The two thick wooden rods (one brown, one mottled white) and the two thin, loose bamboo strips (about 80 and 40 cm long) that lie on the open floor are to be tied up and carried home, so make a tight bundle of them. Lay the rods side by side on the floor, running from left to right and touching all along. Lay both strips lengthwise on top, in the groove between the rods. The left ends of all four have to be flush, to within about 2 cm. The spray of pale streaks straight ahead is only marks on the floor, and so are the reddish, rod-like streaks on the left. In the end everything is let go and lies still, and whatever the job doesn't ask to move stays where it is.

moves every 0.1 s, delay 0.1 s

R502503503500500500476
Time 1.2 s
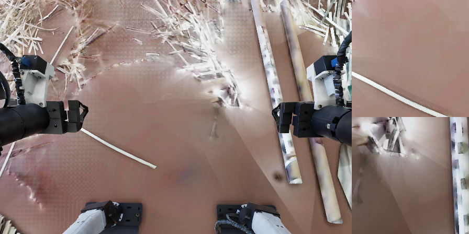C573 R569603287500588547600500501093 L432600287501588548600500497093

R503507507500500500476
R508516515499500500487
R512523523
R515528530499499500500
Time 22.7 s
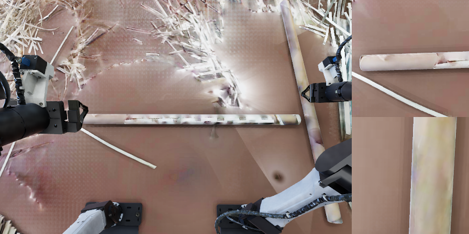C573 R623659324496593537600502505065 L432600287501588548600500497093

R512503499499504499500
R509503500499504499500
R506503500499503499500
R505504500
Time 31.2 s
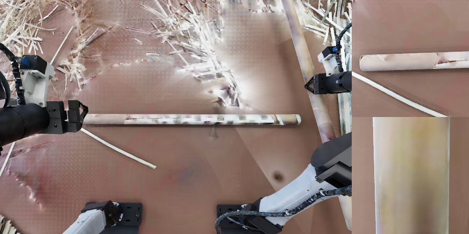C573 R620653328496593536600501506037 L432600287501588548600500497093

R500503500
R500505499
R500505499
R495505498499499501490
R490505498499498501490
R477506497498495501490
R465507496498492501490
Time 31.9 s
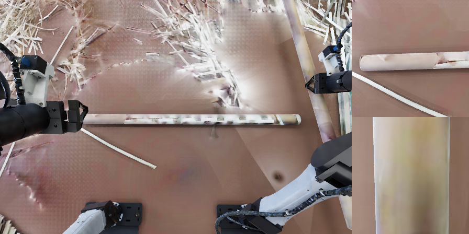C573 R620653329497593537600501507037 L432600287501588548600500497093

R453505494498490501490
R448496494500488499490
R450487495503488498490
R454484497504488498490
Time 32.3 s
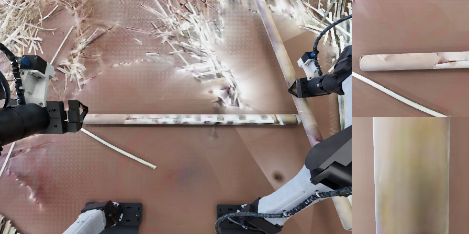C573 R606659327490595531599505516037 L432600287501588548600500497093

R456486497504489498490
R455491495503489499490
R453495492501488499490
R452495491500488500490
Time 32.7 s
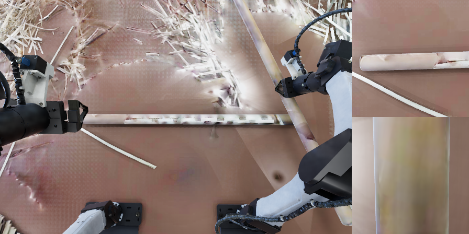C573 R593657328488594533596502528037 L432600287501588548600500497093

R452495491501488500490
R453494492501488500490
R453494491501488500490
R453494491501488500490
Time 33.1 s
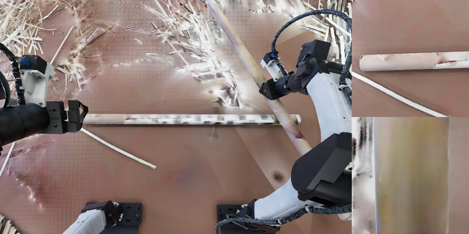C573 R578657327484594531591503540037 L432600287501588548600500497093

R453495490501487500490
R454496489500487500490
R454496489500487500490
R454496488500486500490
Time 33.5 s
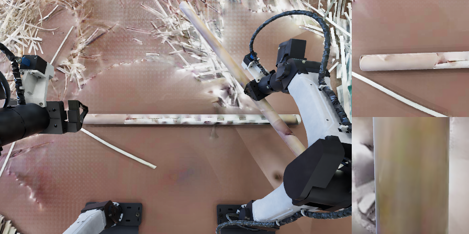C573 R563656327480594529585502553037 L432600287501588548600500497093

R454496487500486500490
R455496486500485500490
R455497486500484500490
R455497485499483500490
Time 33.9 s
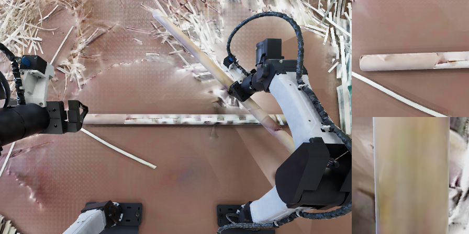C573 R549656326476594526576501565037 L432600287501588548600500497093

R455497485499481500490
R455497485499480500490
R457497485499478500490
R459498487498476500490
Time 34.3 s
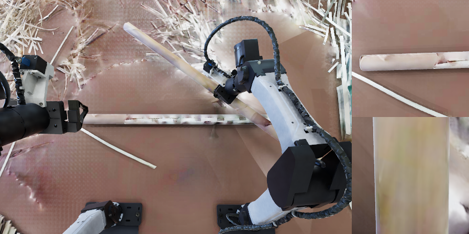C573 R534655324472593522562500578037 L432600287501588548600500497093

R465501487497474500490
R470507486496473500490
R479513482495472499490
R486515480494471499490
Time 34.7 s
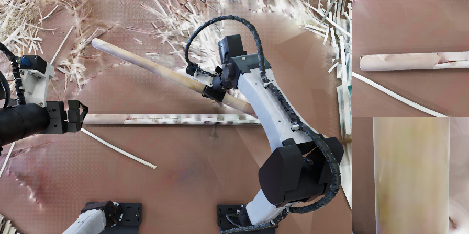C573 R523653323467593517541498591037 L432600287501588548600500497093

R494518480494471499490
R499520481494472499490
R503528481494476500490
R505534481494481500490
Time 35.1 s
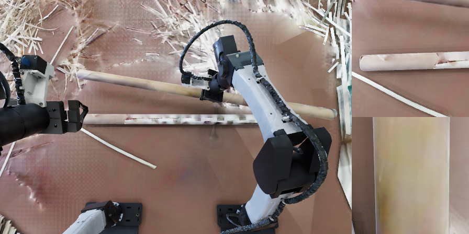C573 R520657322465593508515497599037 L432600287501588548600500497093

R504529482493487500490
R504532482493493500490
R503532483492497500490
R502534483492498500490
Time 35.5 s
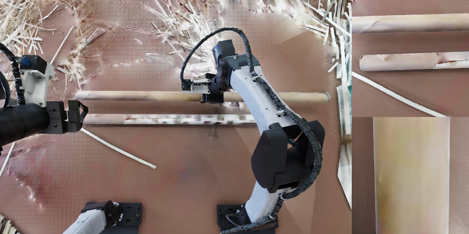C573 R520662321465593505502495600037 L432600287501588548600500497093

R502530483491499500490
R502527484492500501490
R502524483492500501490
R502524483491500501490
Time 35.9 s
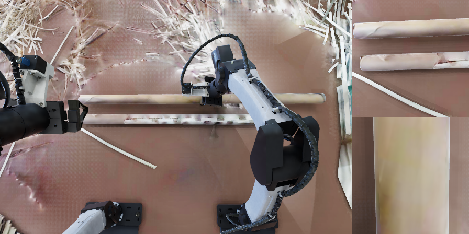C573 R520667321465593505501495600037 L432600287501588548600500497093

R502524482491500500490
R502523482491500500490
R502522481491500500490
R502522480490500500490
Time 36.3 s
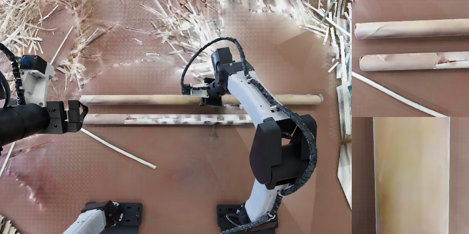C573 R520670322464593505501494600037 L432600287501588548600500497093

R502520480490500500490
R503519480490500500490
R503517479490500500490
R503516479490500500490
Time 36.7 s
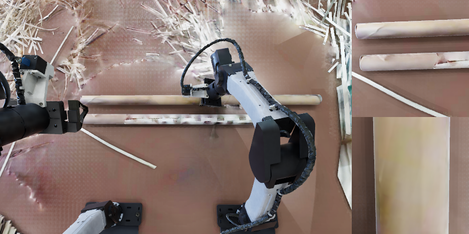C573 R520671322464593506501494600037 L432600287501588548600500497093

R503516479490500500490
R503516479490500500490
R503514481491500500490
R502509486493500500490
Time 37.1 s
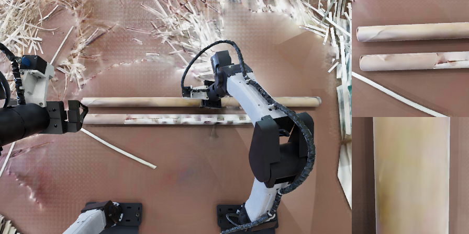C573 R521673320464593502501498600037 L432600287501588548600500497093

R501503492496500500490
R500502493497500500490
R500502494497500500490
R500502494497500500490
R500502494497500500490
R500502494
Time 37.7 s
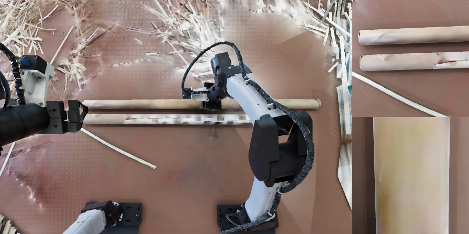C573 R521674319464593501500500600037 L432600287501588548600500497093

R500502495
R500502497
R500502498
hold
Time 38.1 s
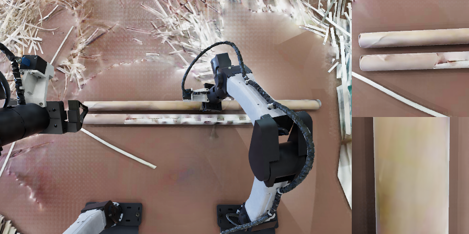C573 R521674317464593499500502600037 L432600287501588548600500497093

hold
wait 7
R500502500500500500514 L500500500500500500460
R500502500500501500511 L500500500500500500460
R501501501500501499508 L500500500500500500470
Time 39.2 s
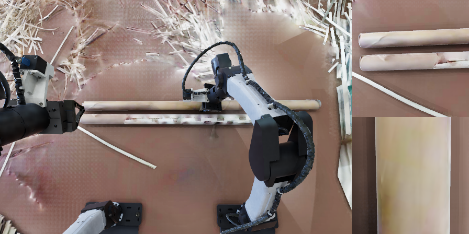C573 R521675316463593498500503600044 L432600287501588548600500497065

R503499506502501498500 L500500500500500500490
R504499506502500497500 L500500500500500500495
R503499506502500497500
R503499505502500497500
